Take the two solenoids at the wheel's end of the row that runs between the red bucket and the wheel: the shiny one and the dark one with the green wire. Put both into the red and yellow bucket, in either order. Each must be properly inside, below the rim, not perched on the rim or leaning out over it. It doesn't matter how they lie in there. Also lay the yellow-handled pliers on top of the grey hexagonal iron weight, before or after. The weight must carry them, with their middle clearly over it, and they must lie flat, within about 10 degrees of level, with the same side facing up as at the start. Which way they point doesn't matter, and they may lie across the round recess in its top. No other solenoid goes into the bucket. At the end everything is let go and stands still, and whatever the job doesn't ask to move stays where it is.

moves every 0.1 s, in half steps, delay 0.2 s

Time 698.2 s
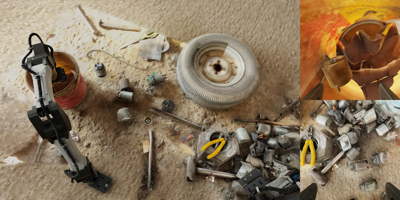C566 R589690256538589526557500418094 L382728372474595519592519533076

L524318495545502492500
L538314491547508498500
L552308489549516501500
L598346501539534508509
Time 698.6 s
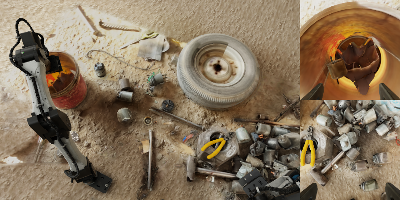C566 R589690256538589526557500418094 L385707376478591536593509534076

L637390515526552514509
L676436522512566516505
L684458525508572516500
L674460518510570517500
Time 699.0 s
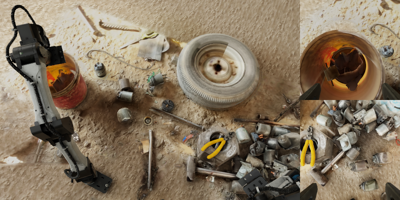C566 R589690256538589526557500418094 L398692379482584551597508521084

L666458515515570517500
L664468525520572519500
L665480538525574519500
L658508554528572518500
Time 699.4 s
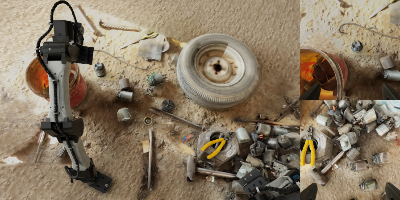C566 R589690256538589526557500418094 L431692384498584554597515480084

L648530566529570515500
L641550565529568515500
L637552562532568512500
L643566550532568512500
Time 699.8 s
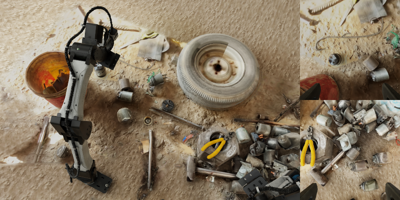C566 R589690256538589526557500418094 L455702389512583554582522448084

L645574541531568510500
L644580525530568508500
L645578516532568507500
L639582499529566506500
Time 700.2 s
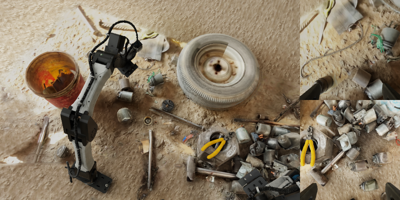C566 R589690256538589526557500418094 L476720392524582551559529425084

L634586490529564504500
L613582496522550501500
L592578508517536499500
L565558521514520498500
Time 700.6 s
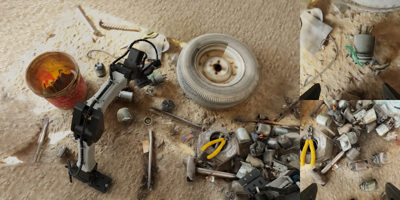C566 R589690256538589526557500418094 L493737388533582546536534413084

L547542525510512498500
L528516522509508496500
L519494522511506495500
L516476521514506493500
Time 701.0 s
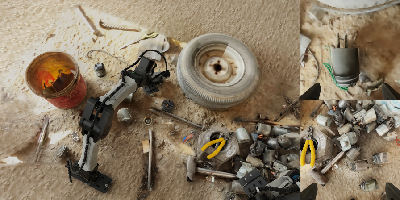C566 R589690256538589526557500418094 L502750387536584541526534409084

L516472521514506493500
L516474519513506494500
L513476518513506494500
L511478515511504495500
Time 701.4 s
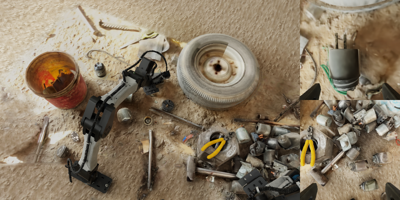C566 R589690256538589526557500418094 L502752388536583542526534410084

L510480513509504496500
L508484507505502496500
L504488505
L504490503
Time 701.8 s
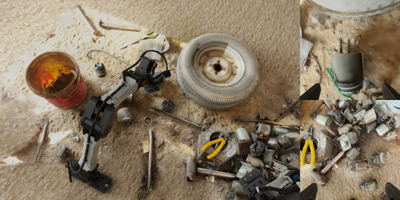C566 R589690256538589526557500418094 L504750389539581544524537410084

L503490501
L501490502
L501492502
L501492502
L500494500
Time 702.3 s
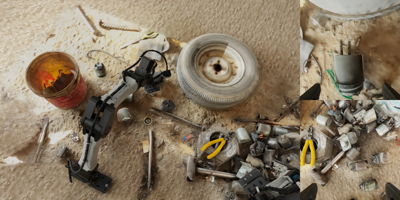C566 R589690256538589526557500418094 L504750390539580544524538411084

L498496501
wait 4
L504508509500496500500
L508520523502492499500
L512536530502492499500
L513560533499492503500
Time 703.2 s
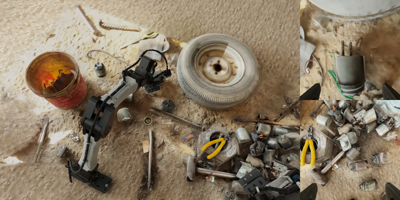C566 R589690256538589526557500418094 L505748391540579546525539411084

L511580528495492504500
L511582524494494505500
L512572521496494506500
L515564524498494505500
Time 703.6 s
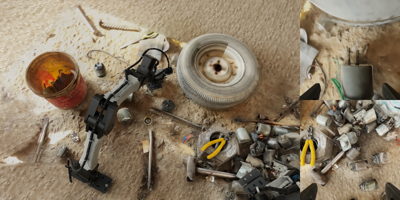C566 R589690256538589526557500418094 L507754395540579546526538411084

L514558520498494505500
L508558518498494505500
L501552511496494506500
L494544507496494506500
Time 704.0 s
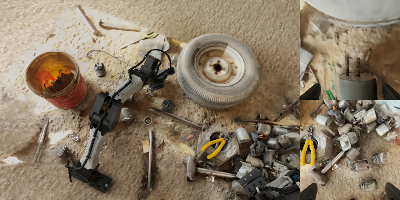C566 R589690256538589526557500418094 L510757398541579546526538411084

L494538505496494506500
L493536503498494505500
L493538503496494506500
L492540502496494506500
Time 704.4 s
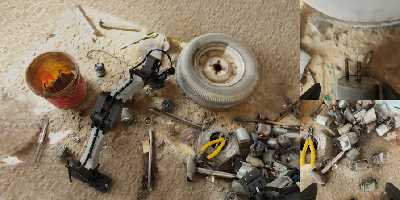C566 R589690256538589526557500418094 L511758399541578546527538412084

L493538499496496506500
L494524501498496505500
L496510500
hold
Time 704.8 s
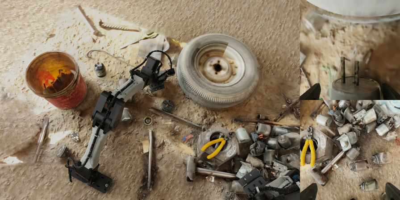C566 R589690256538589526557500418094 L510763399539580545527537411084

hold
hold
L498502496
L498502496
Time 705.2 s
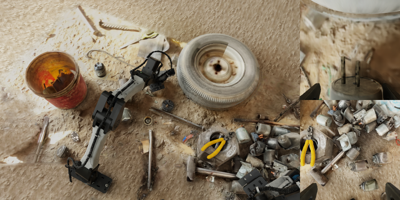C566 R589690256538589526557500418094 L510763399538580546528538412084

L498502496
L498502496
L498502496
L498502496
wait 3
L500498500500500500460
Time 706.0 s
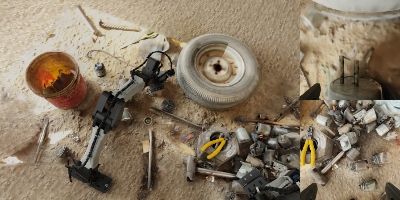C566 R589690256538589526557500418094 L510764399538580546528538412084

L500498500500500500460
L500498500500500500460
L499496503500500500460
L499496503500500500460
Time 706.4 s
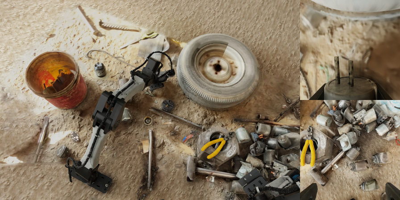C566 R589690256538589526557500418094 L510764398538580546527537411061

L499496503500500500460
L499496503
hold
hold
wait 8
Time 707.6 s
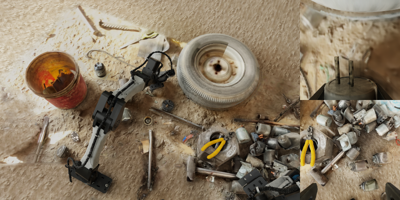C566 R589690256538589526557500418094 L510764398538581545527537411061

hold
hold
L494482492
L485468483498502501490
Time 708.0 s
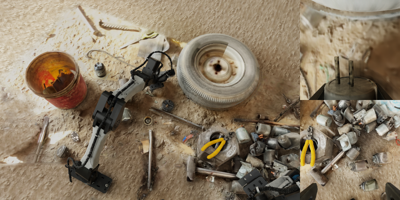C566 R589690256538589526557500418094 L510764398538581545527537411061

L470444463
L457418445495500503490
L433386432492492502490
L423352439495486498490
L412312477502470490490
L404280512508454485490
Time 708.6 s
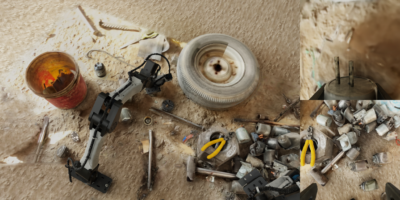C566 R589690256538589526557500418094 L503763388532588536526528408061

L398266532513442481490
L394264538515436480490
L389270523515436480490
L384276503513436481490
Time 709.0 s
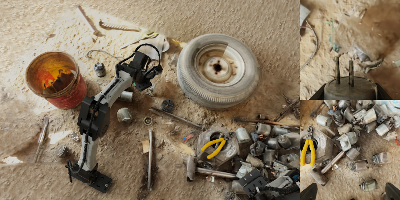C566 R589690256538589526557500418094 L487741387524590536548521415061

L381284481511436482490
L377288465511436482490
L373294455516436482490
L367302447520434482490
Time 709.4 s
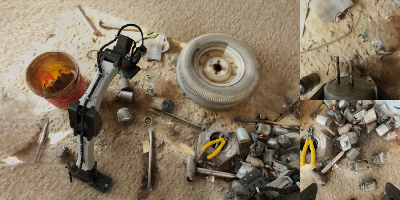C566 R589690256538589526557500418094 L470719388516590540573517433061

L354324456525432482490
L343342465527432483490
L329372483528432485490
L323396494529434486490
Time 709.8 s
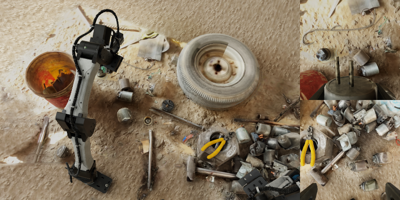C566 R589690256538589526557500418094 L453702383509589545589513456061

L322414493528434489490
L326420486529436491490
L332418477531438495490
L333418470531440496490
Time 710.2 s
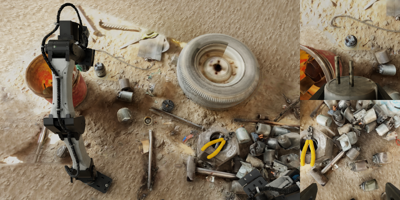C566 R589690256538589526557500418094 L424698382497589546599508490061

L351418464532446498490
L368418462531450501490
L402418466531462505490
L430418473530472508490
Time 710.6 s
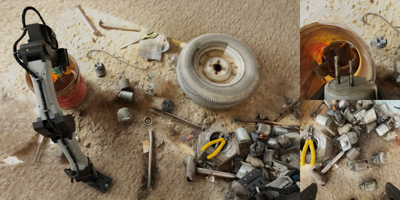C566 R589690256538589526557500418094 L395698376485589543597504524061

L462418485530484508490
L483418492529492511490
L491418495529496511490
L494418496529496511490
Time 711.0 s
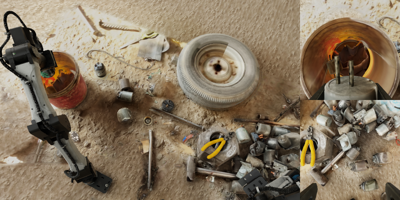C566 R589690256538589526557500418094 L387698373482589542594503534061

L494418496529496511490
L494418496529496511490
L495420498529496511490
L494430501527498510490
L492450506521498508490
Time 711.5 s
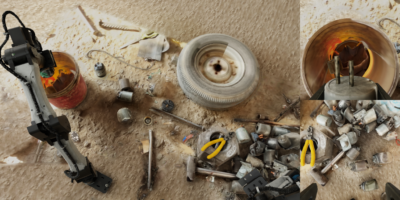C566 R589690256538589526557500418094 L388694372480587545594503535061

L493476512511500506490
L494500516
L496512515
L495512513
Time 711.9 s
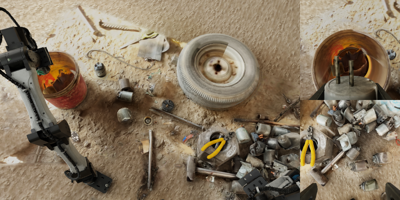C566 R589690256538589526557500418094 L387686371477582553593503536061

L497512512
L498514510
L498514510
L498514510
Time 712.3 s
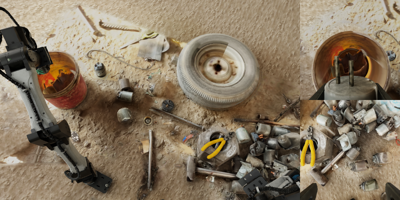C566 R589690256538589526557500418094 L387686372476581553593503536061

L499512507
L499506503
hold
L503494496
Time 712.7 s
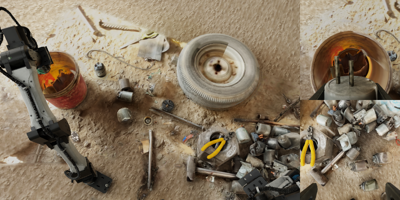C566 R589690256538589526557500418094 L386688373477582552593503536061

L503494496
L503494496
L501494497
L501494497
L501496497
hold
L501504497
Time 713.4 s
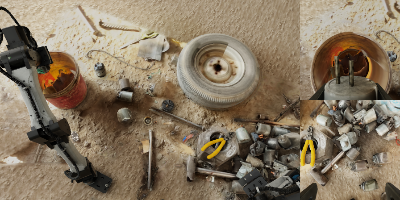C566 R589690256538589526557500418094 L386687373477582553593503536061

L501504497
L505520502497500495490
L508536507496502491490
L511570510490502483490
L518588511486504475490
L521602512484504470490
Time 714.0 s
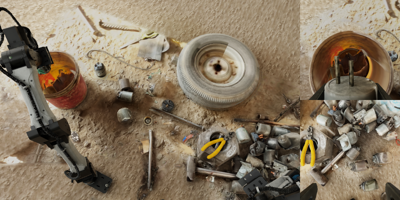C566 R589690256538589526557500418094 L386691374478583550593503536061

L526608514484502466490
L524620518485502463490
L522636518482500462490
L519640518483502464490
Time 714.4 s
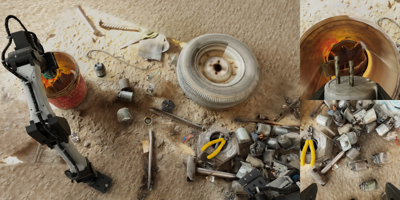C566 R589690256538589526557500418094 L388704374486589543594498535061

L517634517486502465490
L518620511490502469490
L519610507493502470490
L519598498493500475490
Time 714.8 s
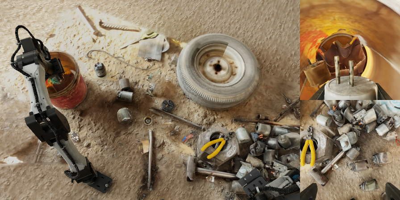C566 R589690256538589526557500418094 L389722377496593536593490534061

L518592492492500477490
L520580482490500478490
L524570476487500477490
L524554476488500479490
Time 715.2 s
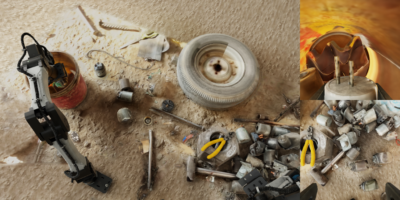C566 R589690256538589526557500418094 L389734379500594535593487534061

L523542478489498481490
L523536478489498481490
L522534476488500479490
L524534476488500479516
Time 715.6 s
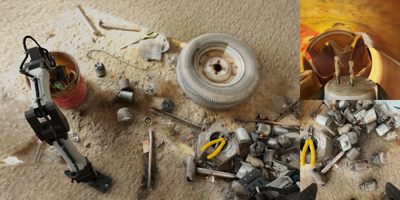C566 R589690256538589526557500418094 L389737379501594535593487534061

L525536473486500480516
L523534474487500482515
L520536471484498485500
L515534471483498488500
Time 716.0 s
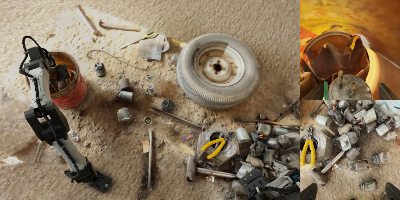C566 R589690256538589526557500418094 L390737380504593537593482533075

L511530473483498492500
L507524477487500495500
L505522482489500496500
L503518488493500499500
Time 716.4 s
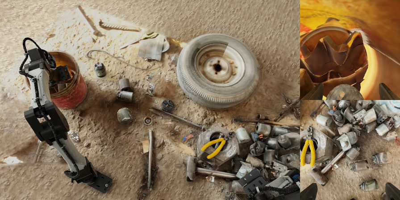C566 R589690256538589526557500418094 L392739378508594534592480534076

L500512496
L497504499
hold
L496498502
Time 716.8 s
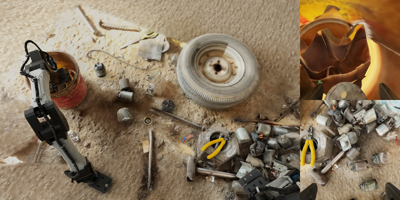C566 R589690256538589526557500418094 L393741375509595531591480535076

L497498504
L496498502
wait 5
L498484492495498504500
L500468480491498504500
L498436477493498508500
L494404478494498511500
L489380481500498520500
L488366479502498523500
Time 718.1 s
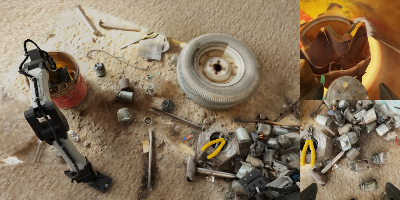C566 R589690256538589526557500418094 L392736374507596528591482536076

L488364475506498528500
L487358473509500533500
L490370474511500532500
L495372476514502531500
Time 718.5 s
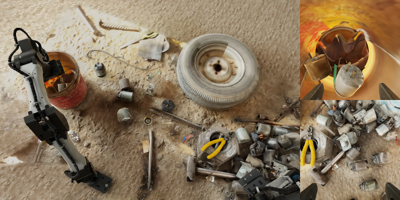C566 R589690256538589526557500418094 L388720374497595532592490538076

L500388482516504525500
L505400487516504521500
L507422488515504517500
L510438489510504513500
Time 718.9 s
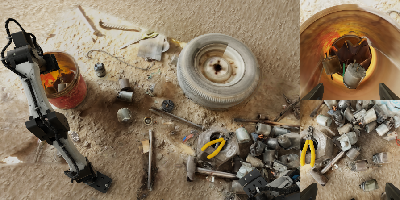C566 R589690256538589526557500418094 L385706373485592537592499539076

L510454489507504510500
L510456489507504510500
L509458491509504509500
L510460493509504509500
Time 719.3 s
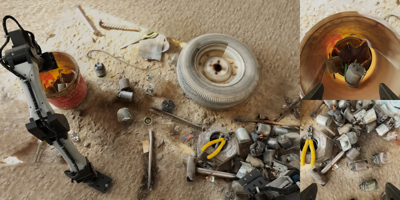C566 R589690256538589526557500418094 L385703373484591538592500539076

L510462493508504507500
L506466493507504506500
L500480496504502505500
L499492498
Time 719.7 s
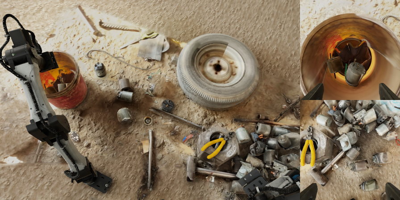C566 R589690256538589526557500418094 L386699372482589541593502537076

hold
L499506503
L501506502
L501506502
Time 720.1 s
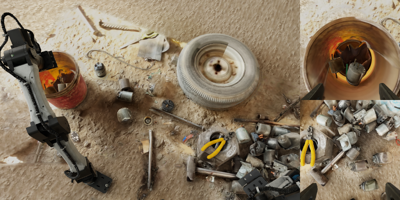C566 R589690256538589526557500418094 L386698372480589542593503537076

L501506502
L501506502
L501504502
L501506502
